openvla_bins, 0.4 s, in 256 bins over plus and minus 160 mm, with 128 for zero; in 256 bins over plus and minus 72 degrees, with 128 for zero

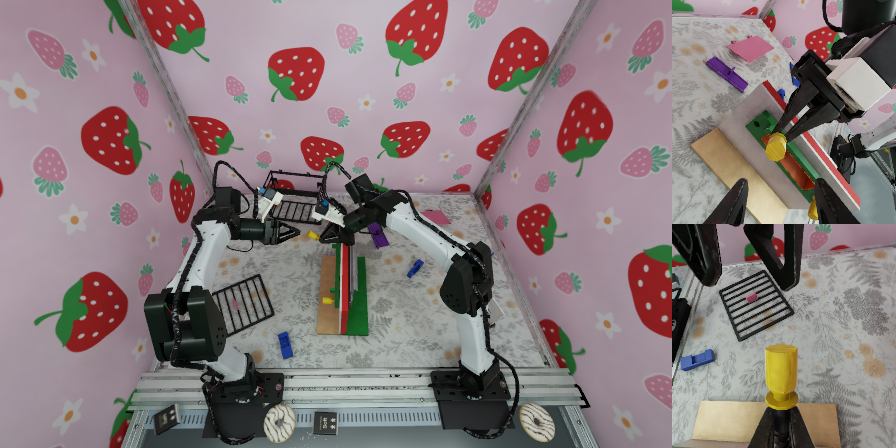R -37 43 801, -79 44 43, 0 -70 72, 9. L -119 20 757, 89 5 46, 45 11 -89, 45. Camera 878, 0 -62 -78

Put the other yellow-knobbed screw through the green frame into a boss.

128 128 128 128 128 129 1 129 128 129 128 128 128 124
